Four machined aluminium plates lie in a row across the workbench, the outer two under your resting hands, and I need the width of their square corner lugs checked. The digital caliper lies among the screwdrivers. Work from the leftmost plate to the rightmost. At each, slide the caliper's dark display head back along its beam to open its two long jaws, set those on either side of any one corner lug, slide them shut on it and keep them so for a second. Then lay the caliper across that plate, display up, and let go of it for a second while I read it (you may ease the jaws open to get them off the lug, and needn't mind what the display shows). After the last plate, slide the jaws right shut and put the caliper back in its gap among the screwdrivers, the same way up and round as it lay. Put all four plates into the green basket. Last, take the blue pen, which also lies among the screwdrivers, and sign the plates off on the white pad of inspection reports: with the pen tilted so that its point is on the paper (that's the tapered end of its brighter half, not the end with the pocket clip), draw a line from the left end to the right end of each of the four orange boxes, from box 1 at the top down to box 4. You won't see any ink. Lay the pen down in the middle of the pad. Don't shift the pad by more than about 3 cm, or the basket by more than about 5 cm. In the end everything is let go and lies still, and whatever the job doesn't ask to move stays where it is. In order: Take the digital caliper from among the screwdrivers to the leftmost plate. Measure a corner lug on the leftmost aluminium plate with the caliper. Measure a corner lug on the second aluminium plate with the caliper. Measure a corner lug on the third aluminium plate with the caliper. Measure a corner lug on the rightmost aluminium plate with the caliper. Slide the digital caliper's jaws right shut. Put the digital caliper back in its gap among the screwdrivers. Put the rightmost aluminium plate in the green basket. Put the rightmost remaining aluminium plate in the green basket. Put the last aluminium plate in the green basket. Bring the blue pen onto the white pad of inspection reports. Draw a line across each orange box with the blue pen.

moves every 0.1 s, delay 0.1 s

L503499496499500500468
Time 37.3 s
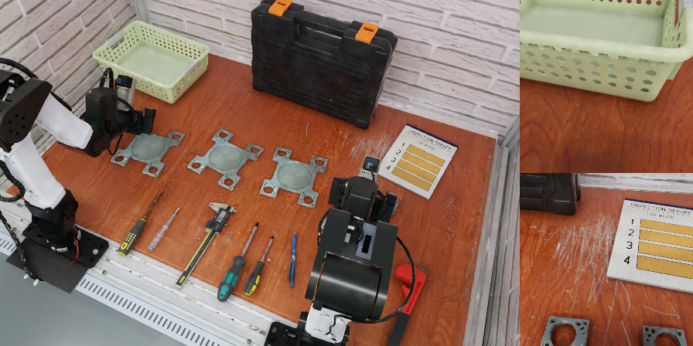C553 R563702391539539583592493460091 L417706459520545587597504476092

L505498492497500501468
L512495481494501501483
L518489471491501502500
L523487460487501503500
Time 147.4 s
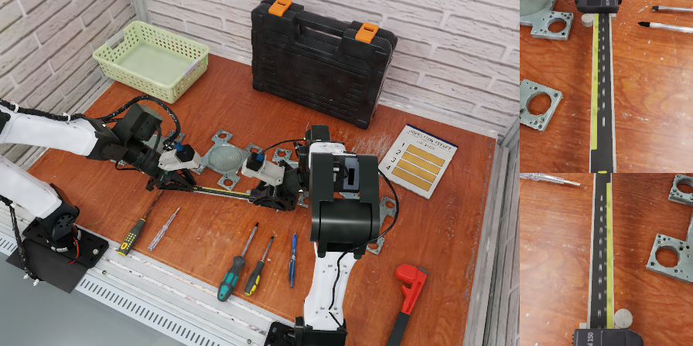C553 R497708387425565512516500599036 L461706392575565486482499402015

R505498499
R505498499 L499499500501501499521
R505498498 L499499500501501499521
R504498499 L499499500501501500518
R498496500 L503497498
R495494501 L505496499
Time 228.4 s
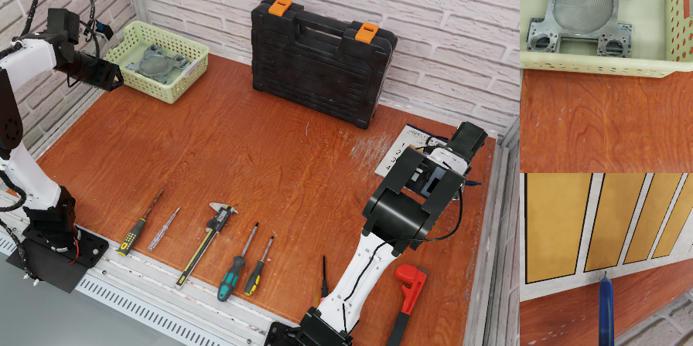C553 R617710403541580544525443579008 L403684463526580555591500458065

R498507498
R498507497
R498507497
R498507497
R498506497
R497498497
R496490497
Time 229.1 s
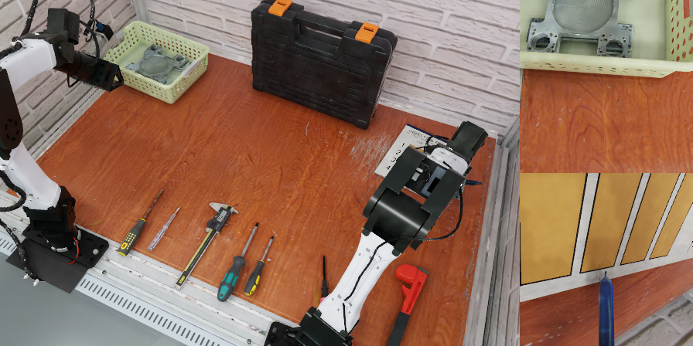C553 R617710403541579545525443579008 L403684463526580555591500458065

R486481501
R476473505
R456474511
R436475519
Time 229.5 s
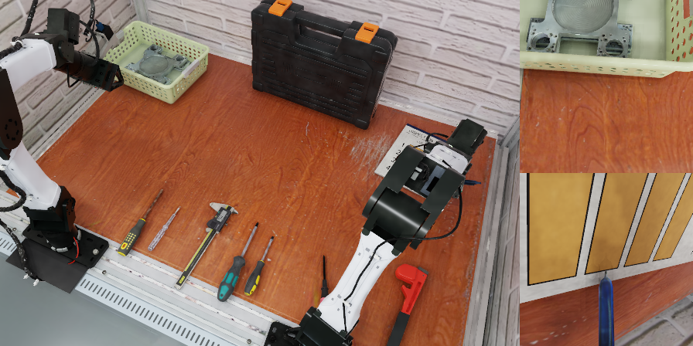C553 R615710403540582542526446580008 L403684463526580555591500458065

R430477522
R438478520504502498492
R465484510505505498492
R485489503506506498492
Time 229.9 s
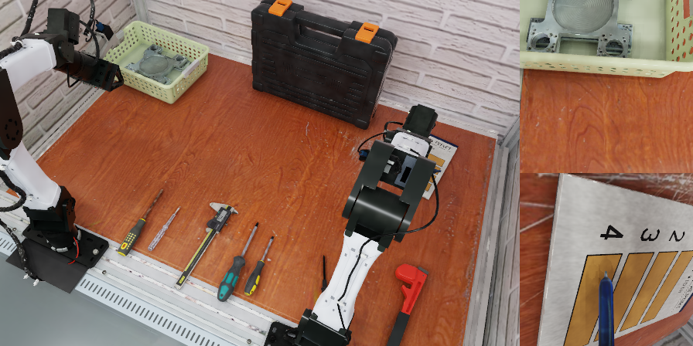C553 R593710410537584540523450583008 L403684463526580555591500458065

R496494499506505498492
R498499499505503498492
R499502499504502498492
R499506499502502499492
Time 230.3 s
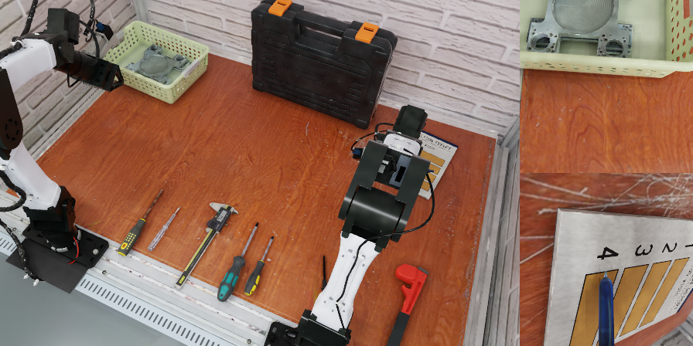C553 R591710411539582542525446581008 L403684463526580555591500458065

R498506497
R498506496
R503505492
R508506488
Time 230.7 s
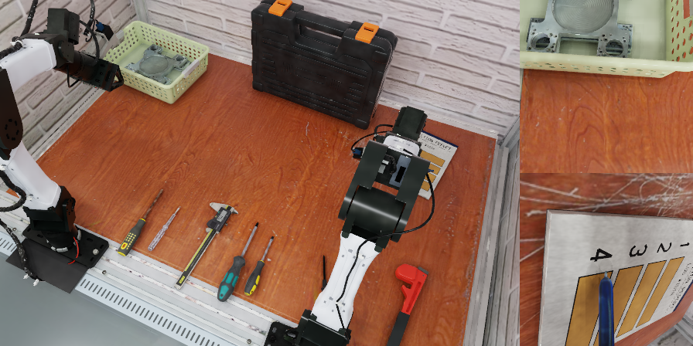C553 R592710411540581544525445580008 L403684463526580555591500458065

R514506483
R521506478
R527505472
R530504469497502499492
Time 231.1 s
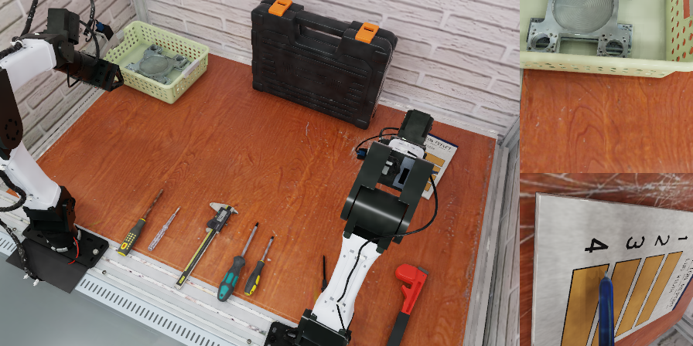C553 R595711411539579547525442578008 L403684463526580555591500458065

R528504468496501498492
R526504467495501498492
R525504467494501498492
R526504465494501499492
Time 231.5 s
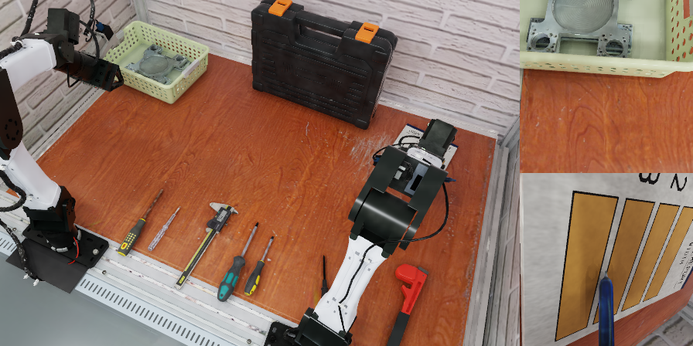C553 R604711406539578548525441577008 L403684463526580555591500458065

R522504468494501499492
R517504472494501499492
R508504479494501499492
R503504483494501500492
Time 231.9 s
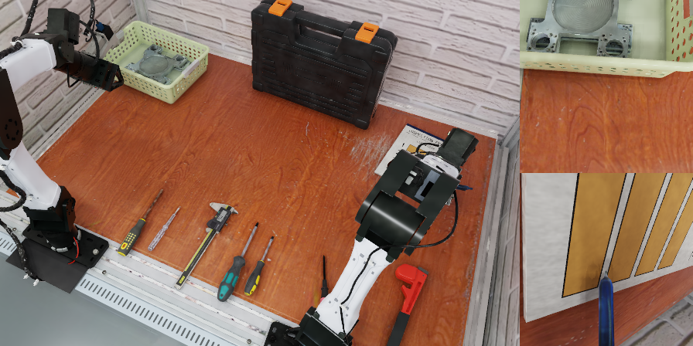C553 R611711400540578548525441577008 L403684463526580555591500458065

R501497484495501500492
R501489484495502500492
R499481488494503503492
R498474493493505506492
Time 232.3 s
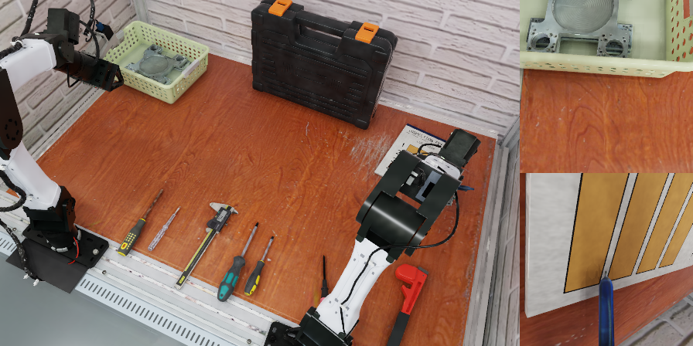C553 R611711400539579547524442578008 L403684463526580555591500458065

R496476504494508511492
R496480516497511515492
R494486522499513519492
R489490524500514522492
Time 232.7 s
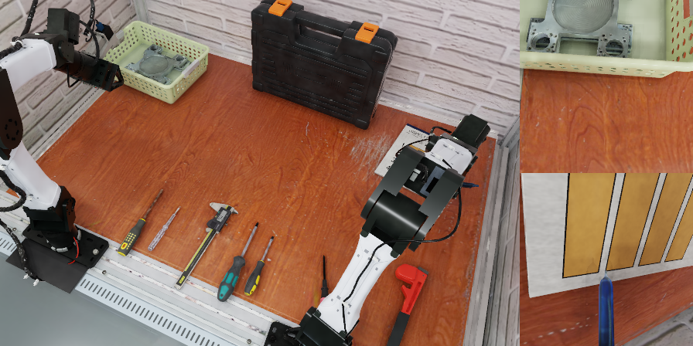C553 R613709401532587537536453581008 L403684463526580555591500458065

R484489526503514524492
R483487527505515525492
R482485528507517526492
R482485529508518527492
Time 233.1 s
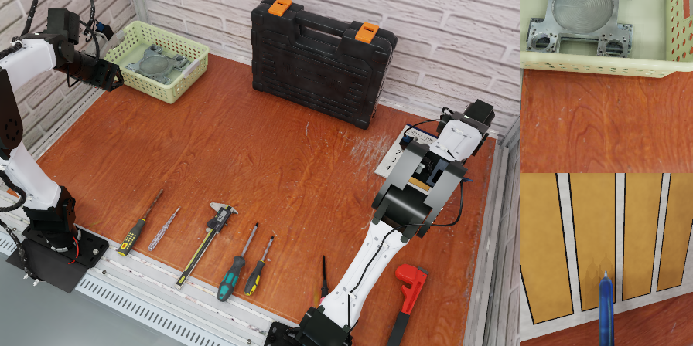C553 R612711408516593532556465575008 L403684463526580555591500458065

R480485534512520530492
R478485538515523533492
R477485543520527536492
R479483547524531538492
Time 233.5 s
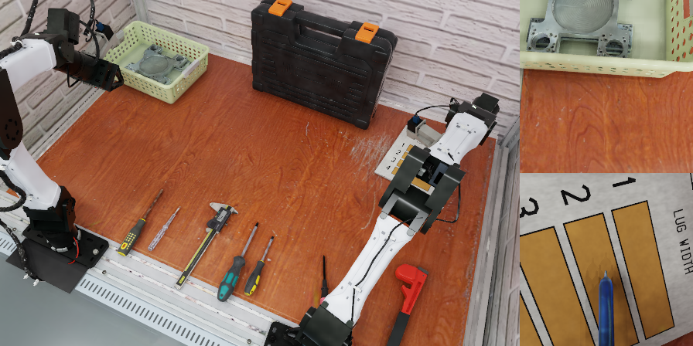C553 R609714418497593538578478559008 L403684463526579555591500458065

R482483543524528532492
R489483542524524525492
R494488532519516515492
R499491523514510507492
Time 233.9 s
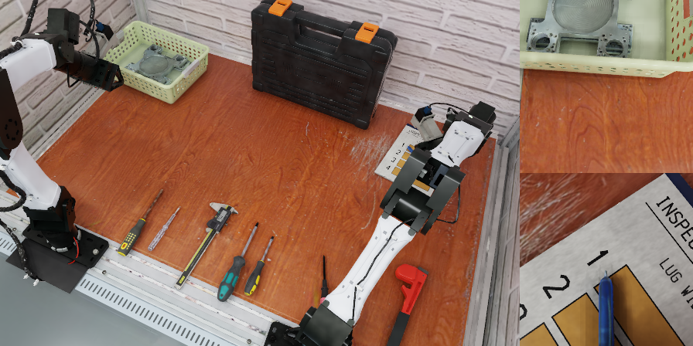C553 R603718427481582554594499534008 L403684463526579555591500458065

R501493516509506501492
R502496511506504498492
R502495508503503497492
R501495507503502497492
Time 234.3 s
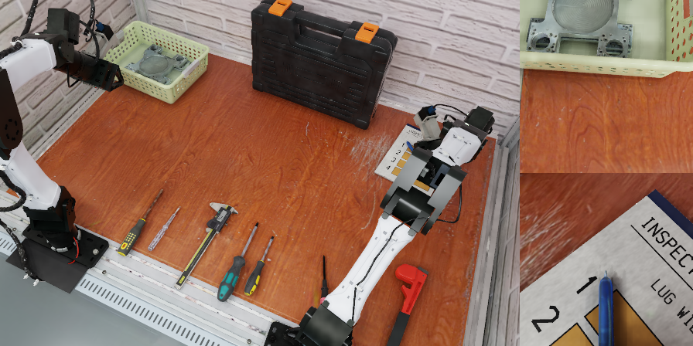C553 R603719430481577561596502528008 L403684463526579555591500458065

R501495507503501498492
R500495507502501497492
R500495507502501497492
R500495507503500497492
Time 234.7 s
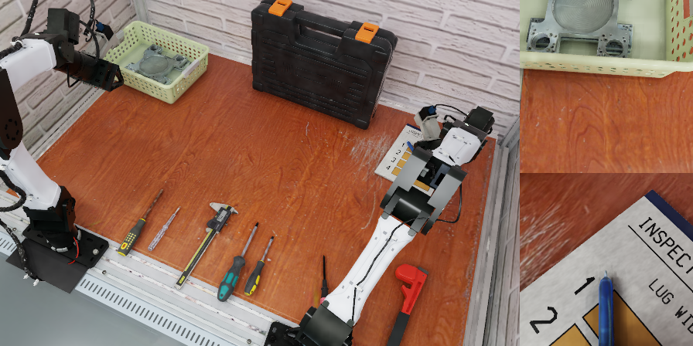C553 R603719430481577562596502527008 L403684463526579555591500458065

R500496506502500497492
R499496506502500498492
R499496505502499498492
R499496505502499498492
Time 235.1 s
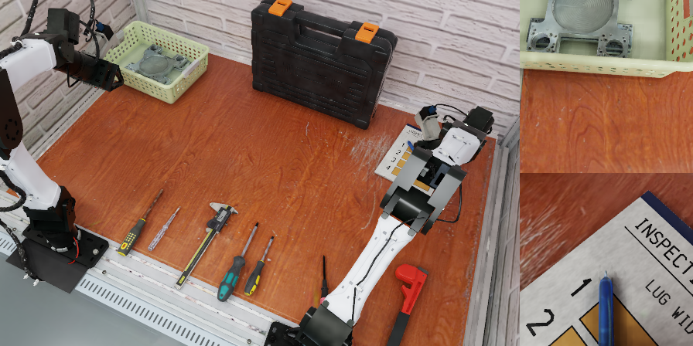C553 R604719430482576562597502526008 L403684463526579555591500458065

R499496504
R499496504
R499496504
R499496503
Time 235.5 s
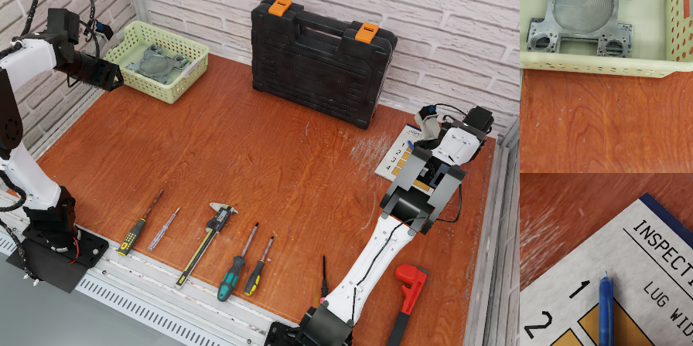C553 R604719431483576562597501526008 L403684463526579555591500458065

R498496503
R498496502
R499496502
R498496502
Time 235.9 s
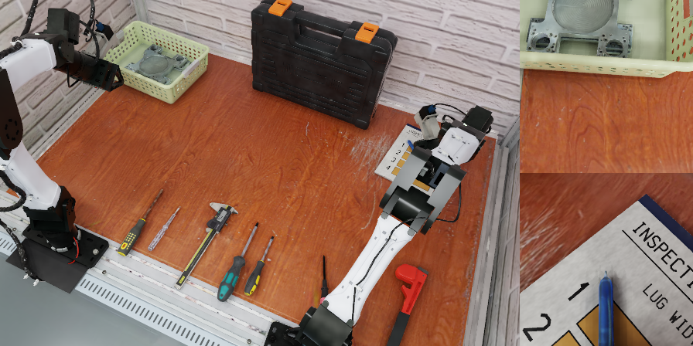C553 R604719431483576562597500526008 L403684463526579555591500458065

R498496502
R498496501
R499496500
R499496500
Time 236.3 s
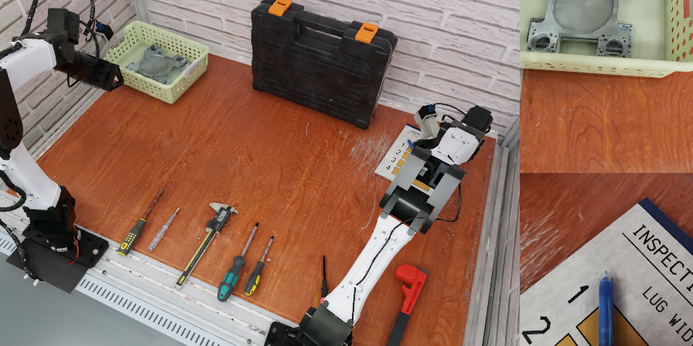C553 R604718431483576563596500526008 L403684463526579555591500458065

R499496500
R499497500
R500497500
R500497500
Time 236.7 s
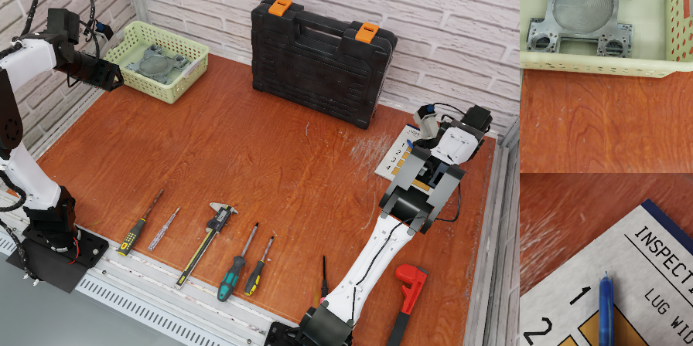C553 R603718432483576563596499527008 L403684463526579555591500458065

R500497500
R500497500
R500497500
R500497499500500500526
R500497499500501500526
R500497500500501500520
R501497499
R501497499
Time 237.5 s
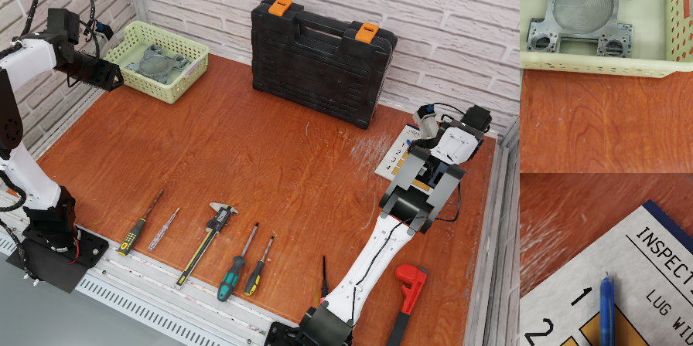C553 R603718432483576563596499527033 L403684463526579555591500458065

R501497499
R500497499
R501497499
R501497500
R501497500
R502490498
R502483495
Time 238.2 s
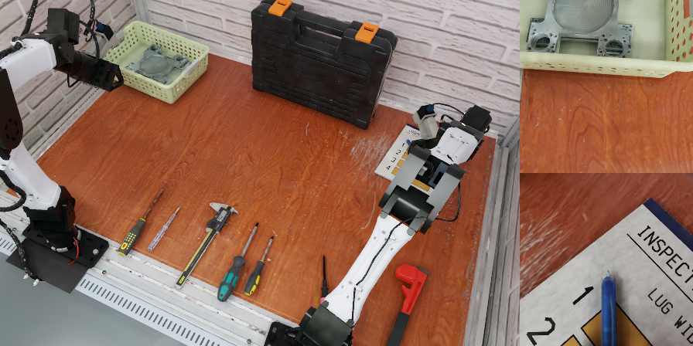C553 R603719431483576563596500527033 L403684463526579555591500458065

R500468488
R500455483502502499500
R495455476502505499500
R491462473502507498500
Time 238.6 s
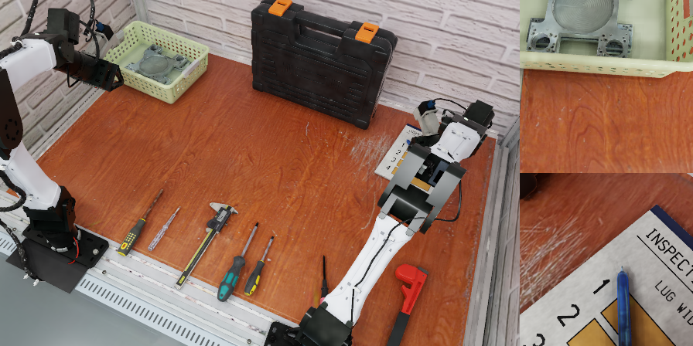C553 R600711428482577562596501527033 L403684463526579555591500458065

R488474469501510499500
R490480469502513498500
R490480469502515497500
R491477469503516496500
